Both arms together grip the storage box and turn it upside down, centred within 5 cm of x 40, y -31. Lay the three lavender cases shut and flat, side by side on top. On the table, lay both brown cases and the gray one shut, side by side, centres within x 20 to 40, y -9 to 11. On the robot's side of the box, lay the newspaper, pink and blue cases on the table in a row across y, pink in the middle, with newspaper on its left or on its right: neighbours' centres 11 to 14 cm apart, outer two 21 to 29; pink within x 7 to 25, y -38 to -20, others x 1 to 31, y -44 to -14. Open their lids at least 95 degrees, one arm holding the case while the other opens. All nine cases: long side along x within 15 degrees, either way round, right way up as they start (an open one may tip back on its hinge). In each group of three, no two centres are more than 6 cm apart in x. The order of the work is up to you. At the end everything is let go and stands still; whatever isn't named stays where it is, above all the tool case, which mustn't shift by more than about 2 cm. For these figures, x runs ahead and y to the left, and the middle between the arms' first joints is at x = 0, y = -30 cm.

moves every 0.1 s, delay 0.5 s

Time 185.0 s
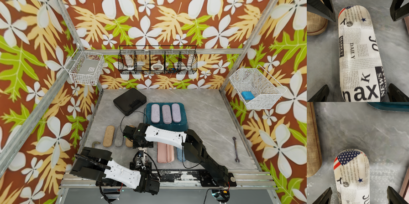C552 R480707325498598518600502505077 L477715301500565576600500499080

R497516498 L507494501503502499500
R497515498 L507494501503502499500
R497515497 L507494501503502499500
R497515498 L507494501503502499500
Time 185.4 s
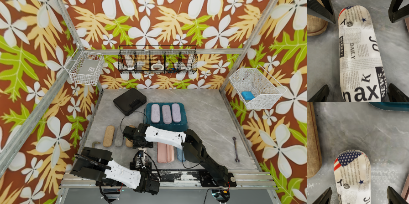C552 R480708325497598518600502505077 L477715301500565576600501499080

R497515498 L507494501503502499500
R497515497 L507494501503502499500
R497515498 L507494501503502499500
R497515497 L507494501503502499500
R497515498 L507495501503502499500
R497515498 L506495501
R497515498 L506496500
R497515498 L505497500
R497515498 L505497499
R497514497 L505498499
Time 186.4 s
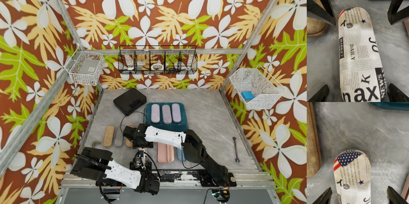C552 R480708325497598518600502505077 L477715302500564577600501499080

R497508498 L505498499
R498502500 L505498499
R499498502 L505498499
R499498502 L505498499
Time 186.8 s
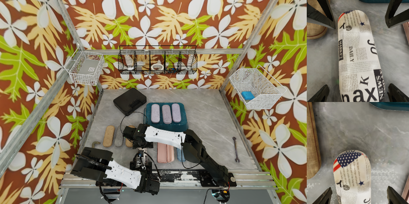C552 R480709325498598519600501505077 L477714302501563578600500499080

R499498501 L504498499
R499498501 L503499499
R499498501
R499498501
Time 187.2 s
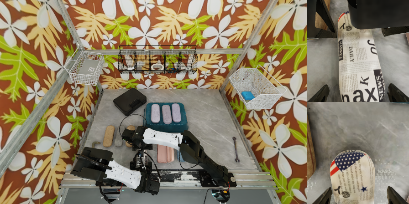C552 R479713324500598519600499505077 L477714302501563578600500499080

R497498502500499501500 L501505500500498500500
R495498503500497501500 L501511501500497500500
R494498504500496501500 L501514501499496499500
R493498504500495501500 L501513501499496497500
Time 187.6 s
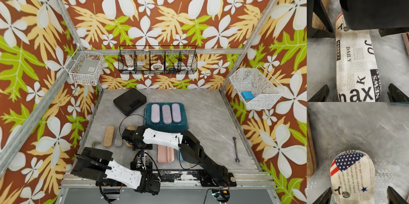C552 R479713324500598519600499505077 L478714302501563578600500499080

R494497504500496501489 L500508500499496497494
R496497503500497501489 L498505501499496498494
R497497503500498501483 L497503501499497498486
R498497502500498500489 L498501501499497498489
R498496502500498501484 L497501501499497498484
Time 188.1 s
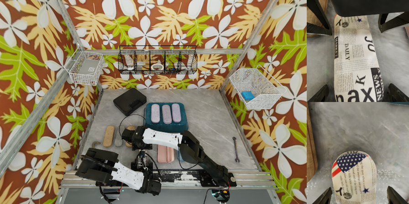C552 R478713324500598519600499506077 L479716302499562578600502499080

R499497502500499501489 L497500501499497499489
R500495502499499506488 L498500501499498499495
R499493502498500512488 L498500501
R500492502498500518489 L498499501
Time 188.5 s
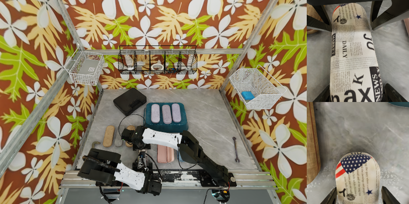C552 R478713324499598519600499508062 L479717302499562578600501500070

R499490501497500521490 L498499501
R499490501497500523490 L498499501499499498500
R499489500497500523490 L498498501
R498489500497500524490 L498498501499499497500
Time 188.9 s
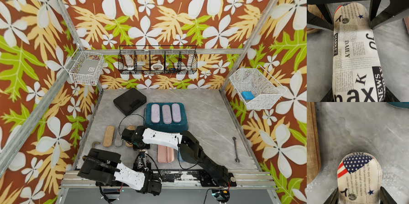C552 R478713324497598520600501509056 L479717302499562578600501500056

R499489500497499524490 L498498501499499497500
R499490500497499524490 L497498501500499497500
R499489500497499524490 L496497502500499497500
R500490500497499524490 L496497502500499497509
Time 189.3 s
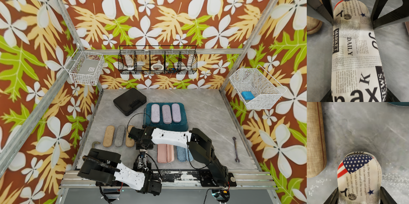C552 R479711324481596519598518508056 L479717302499562578600502499057

R500490500497499525490 L496497502500499497500
R501490500498499525490 L496498502501498497500
R501490500498499525490 L496498503501498497500
R502491500498499524490 L496498503501499496500
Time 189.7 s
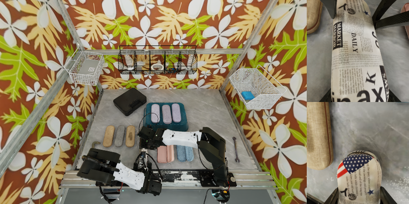C552 R480710324458589518590542506056 L480717302500563578600503498058

R502491501498499524490 L496498503501499496500
R502492500498499521490 L497498503501499496500
R502493500499498518490 L497498503501498496500
R501494500499498512490 L497498503501498496500
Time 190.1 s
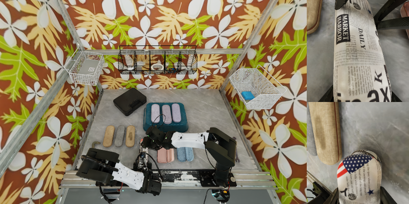C552 R481708324438577517578562504056 L479717301501563577600503497060

R500494500500498507490 L497498503501498495500
R499495501500498504490 L497498503501497495500
R499495501500498504490 L498498502501497495500
R499495501501498504490 L498498502501497495500
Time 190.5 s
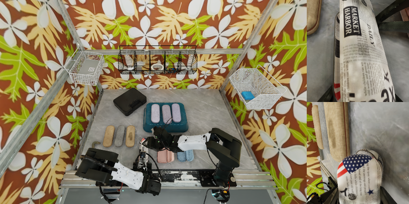C552 R483707324423562517563578501056 L479717301501564577600504495062

R499495500501498504490 L498498503501497495500
R499495501501498503490 L498498503501497495500
R499495501501498503490 L498498503501497495500
R499495501501497503490 L498498503501497495500
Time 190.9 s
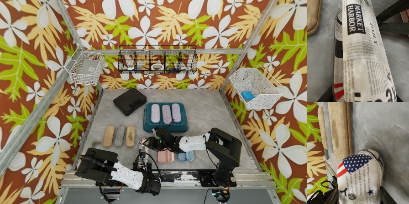C552 R483707324420558517559581501056 L479717302501564577600504495062

R499495501501497503490 L498498502501497495500
R499495501501498503490 L498498502501497495500
R499495501501497503490 L498498502501497496500
R500496500501497503490 L498498502501497496500
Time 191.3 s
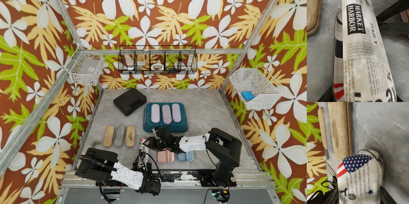C552 R483707324420558517559581501056 L479717301501564577600504495062

R500496501501497503490 L498498502501497497500
R500496501501497503490 L498498502501497497500
R500496500501497503490 L498498502501497497500
R500496500501497503490 L498498502501497497500
R500496501501498503490 L498498502501497497500
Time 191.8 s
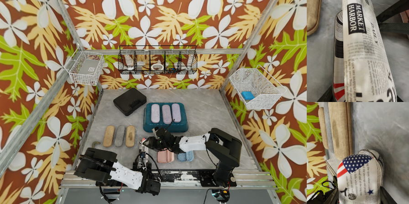C552 R483707324420557517558581500056 L479717301502564577600503495062

R500496501501498503490 L498498502501497497500
R500496500501498503490 L498499502501498497500
R500496500501498502490 L498499502501498498500
R500497500501498502490 L498499502501498498500
R500497500501498502490 L498499502
R500497500501498502490 L498499502
R500497500501498502490 L498499502
R500497500 L499500502
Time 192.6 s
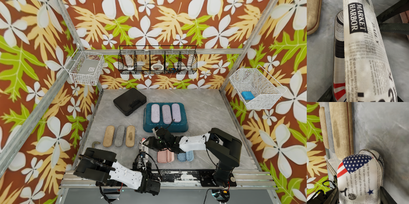C552 R483706324419557517558582500056 L479717302503564577600502495062

R501497500 L498500502501498499514
R501498500 L499500502
R500497500
R498495500 L498502499499502504491
R497494500 L498503498499503505491
R498495501 L497503498499504506494
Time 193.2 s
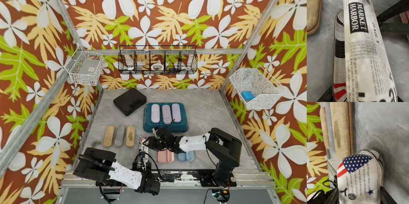C552 R483706324419557517557582501056 L479717302503563577600500496064

R498496500 L495504498498504508500
R498496500 L494504498498504509500
R498496501 L494504498498504509500
R498496500500498501514 L494503497498504509508
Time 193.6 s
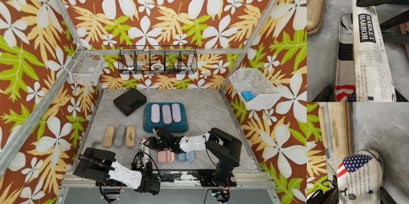C552 R483707324419557517558582501056 L480716302504562579600493501070

R498496500500498501506 L494503495498504509508
R498496501500499502521 L495497482497505509506
R498495501501499502514 L496492468496506509500
R498495501501499500522 L494490467492505506491
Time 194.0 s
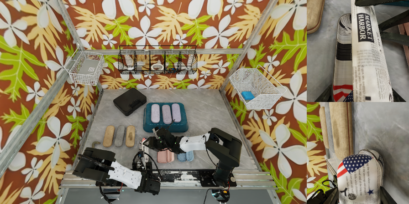C552 R483707324419556517557582501056 L480716302504562579600492501067

R498496502501499498513 L487492474488502504490
R497497502501499493507 L477496488486498501481
R495495503502499490500 L475497493485498498486
R495496504503499487500 L474500495485498498480
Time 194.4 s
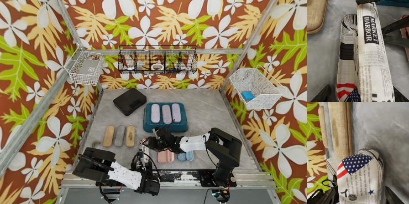C552 R483707324419557516558582501074 L480715301505561579600492500074

R497499502503499484500 L475502496486498498487
R499503499502499482500 L477503500488497498482
R500505498502499480500 L478504505491495498488
R502504499502499482500 L483507512494497502493
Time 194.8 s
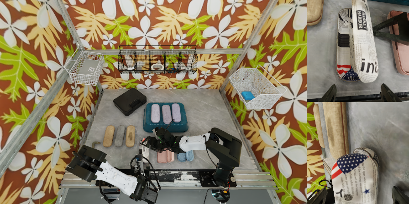C552 R484708324422561515561579500091 L479710295512566574599483499056

R503503499502499485500 L488510516495500505500
R504502499502500488500 L494511516496504508500
R503501499501500490500 L501511511496509508500
R500498500502500492500 L507509505496512507500
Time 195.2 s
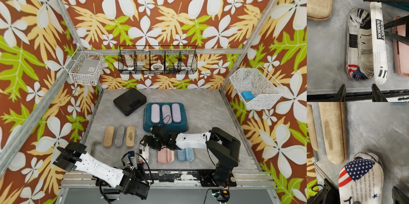C552 R482707325431571516572570502091 L474707296518571568595470506032

R498496501502499491500 L509511502496513507500
R497496501502499490500 L511512499496513507500
R497496501502499490500 L511512498496513506500
R499497499502499487495 L511510496495512506500
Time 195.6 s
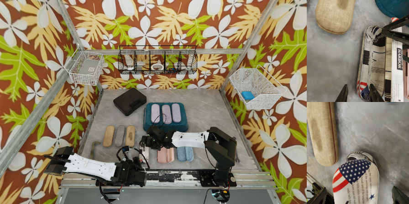C552 R483709325442580516581559502091 L469708304513571569592465519029

R501498499502499484495 L510508494495511505500
R501499499502499482495 L510507493495511505500
R503500499502499481500 L509507492495510504500
R506503498502500483494 L508507492495510505500
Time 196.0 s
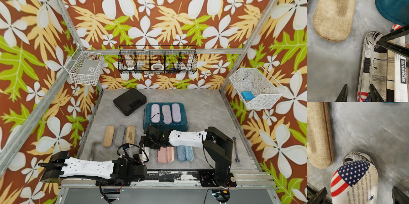C552 R482710325449584516586551502091 L469709307513571569592466518029

R507505498502500485495 L507507492495509505500
R508503498501500489500 L507507492496509505500
R506500499501500493500 L507507493496509505500
R503496500501500497500 L507507493496509505500
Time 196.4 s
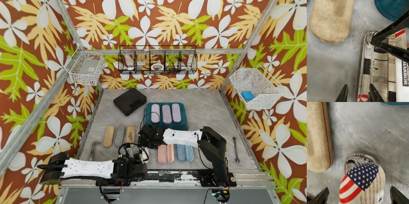C552 R480710325460590517592540503085 L469709308513571569593467516029

R501494500 L507507493496509504500
R499494501 L507507493496509504500
R499494501 L507507492496509505500
R499494501 L508506493496509504500
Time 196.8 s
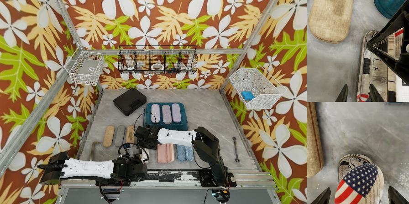C552 R481713325472595517596528504080 L469709308513571569593467516029

R499494501 L508506493496509504500
R499494501 L508506493496509504500
R498493501 L507506493496509505500
R498494500 L507506493496509505500
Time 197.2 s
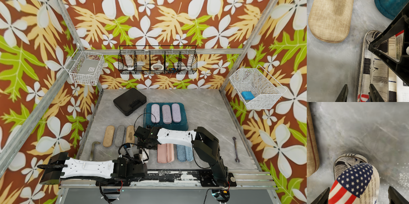C552 R482713325474595517596526504080 L469710308513571569593468516029

R498495500 L507506492496509505500
R499497499 L507506493496509505500
R499497499 L507506493496509505500
R498497499 L507506493496509505500
R498497499 L507506493496509505500
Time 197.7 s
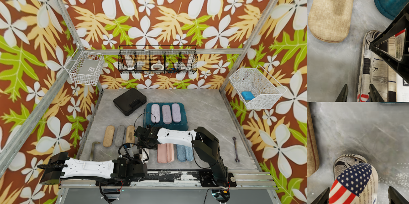C552 R482713325474595517597525503080 L469710308513571569593467516029

R498497499 L507506493496509505500
R498497500 L507506493496509505500
R499497500 L507506493496509505500
R499497500 L507506493496509505500
R499497500 L507505493496509504500
R499497500 L506503495497507503500
R499497500 L504501497498505502500
R499497500 L503500498499504502500
R499498500 L503500498499504501500
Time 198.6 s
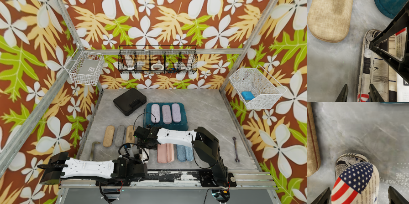C552 R482712325474595518597525504080 L469710308513572568593468516029

R499498501 L503500498500503501500
R499498501 L502499499
R499498501 L502506500
R500498501 L502513500
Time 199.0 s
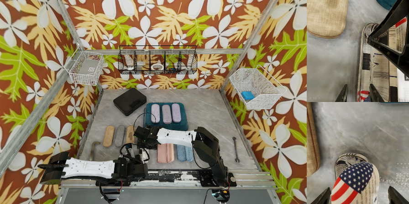C552 R482712325475595518597525504080 L470711306514574566595471512029

L503516500
L504515500500503501500
L507507500
L507503500
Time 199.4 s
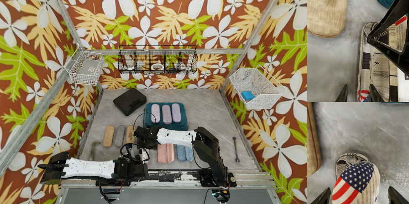C552 R482712325474595518597525504080 L470711306515574565595471512029

R501498501 L505500500500502499486
R501498501 L503500500500502501486
R501498501 L502500500500502501485
R501498501 L502500500500502501492
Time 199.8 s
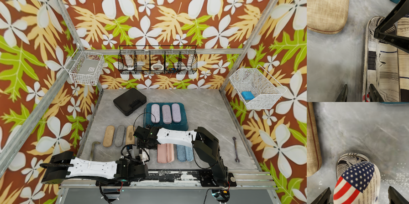C552 R482712325474595518597525504080 L470716306514575565595472511029

R501498501 L502499500500502501490
R502498501 L501499500500502502494
R504497501
R507495501
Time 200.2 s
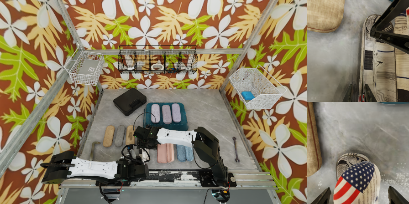C552 R482712325474595518597525504080 L471716306515574565595471511013

R513491501500501500493
R518488501500501500493
R521486501500500500482
R521488502500500500485
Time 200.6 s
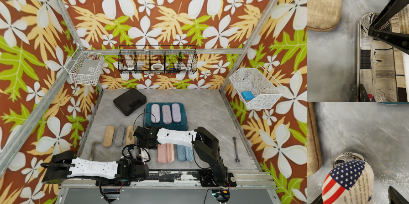C552 R482712325474595518597525504080 L472716306516574565595470511004

R519493502499501499492
R518499501499501498489
R516502500499500498489
R517503500499500499494
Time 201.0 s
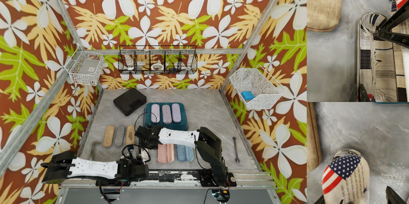C552 R484709324474595518596526505071 L472716306516574565595471510004

R516502501
R512501501
R508500501
R508501501
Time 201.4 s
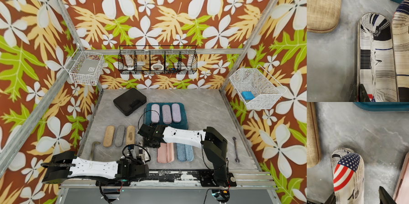C552 R488706325473594519596526505052 L472716306516574565596472509004

R507501501
R505501502
R504501502
R504501502
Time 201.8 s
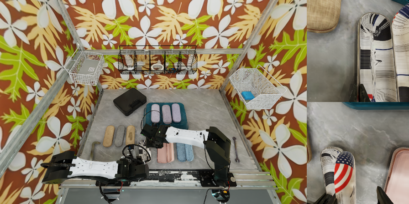C552 R492707325475595518597524505049 L472716306516575565596472509004

R504501502
R504501502
R504501502
R504501502
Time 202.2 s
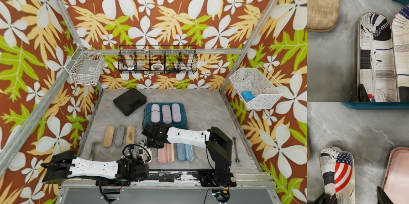C552 R493707324474595519597525506049 L472716306516575564596472509004

R504501502
R504501502
R504501501
R503501501
R503502501
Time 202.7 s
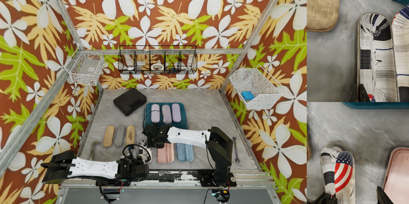C552 R493707324473595518596526506049 L472716306516575564595472509004

R503502501 L498501500
R503502501 L498501500
R503502501
R503502501
R503502501
R503502501
R503502501 L498500501
R503502501 L498500501
R503501501 L498501501
R503502501 L498501500
R503501501 L498501500
R503501501 L498501500
R503502501 L498500501
R501501501 L498500501500500500514
R500500501 L498500501500500500508
R498498501 L498501500500500501516
R491494496 L498503499499500501508
R488487495499498502500 L499501498499501501516
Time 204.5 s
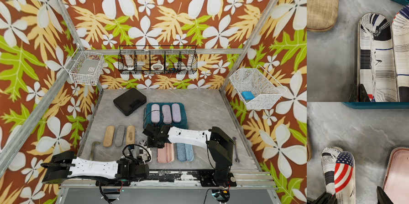C552 R493707324472594518596527506049 L473716306516575564595471509004

R485480495499498504500 L501498497499501501511
R486469496499498504500 L502490496498502501506
R490462495499498504500 L504482495
R506459495499497503500 L502470496497502500500
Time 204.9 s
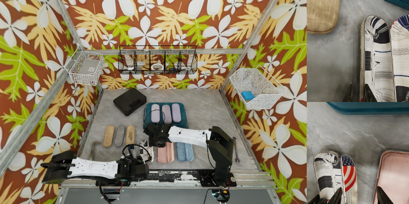C552 R497707326477595519597523504049 L472715307516574566595471510019

R521458495500496502500 L496464497497501501500
R532464496500496501500 L485469504495500504513
R536475495500495500500 L477476510493500507513
R538486493500494498500 L473483514491501510507
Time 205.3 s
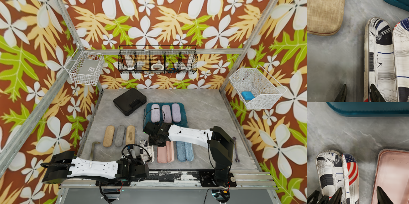C552 R497704326478596519598522503049 L471715307514574566595472511031

R524493493499493498500 L483490506491506509500
R522492494500493499509 L487490506490509508516
R523490496501493500509 L486489509489510507516
R532490496501493500506 L482484515489507505509
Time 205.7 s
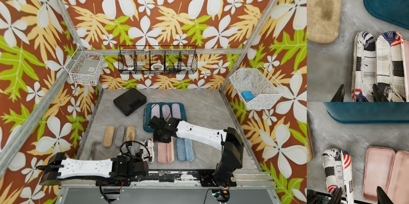C552 R505691328478595521598522502049 L471703308515573567594468514041

R523489497501493501500 L492486510491511503500
R522489497501493501500 L492487506492513502500
R523491497500492500500 L487487504492513502500
R531492497500493499500 L478483507492510501500
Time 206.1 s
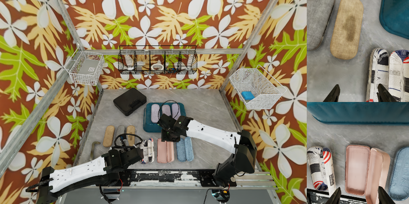C552 R518689327482596521598517503055 L461698314503577564595477522055

R522492497500493500500 L488484505494512499500
R522492496500492500500 L490484501495514499500
R524493497500492500500 L489484497494515500500
R531493497500492499500 L480480496494511500500
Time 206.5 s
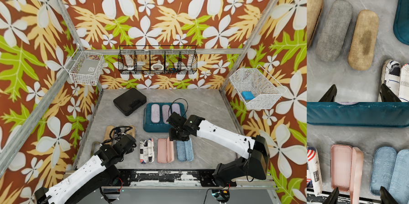C552 R530686328484596523599515505058 L452694319496581558595485528059

R521493497500492500500 L488482498497512499500
R520493497500491500500 L491484495497513499500
R523495498500491500500 L491485492496513499500
R531494499500492500500 L484481490496511500500
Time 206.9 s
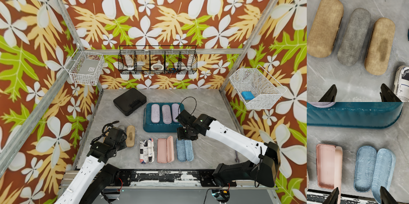C552 R540684328487596524599512506058 L442690320491585553595490531059

R521494498500491501500 L491483495498511499500
R519494498500490501500 L498487498499513499500
R521496499500490501500 L503490500500513498500
R527496499500490501500 L501488500502511498500
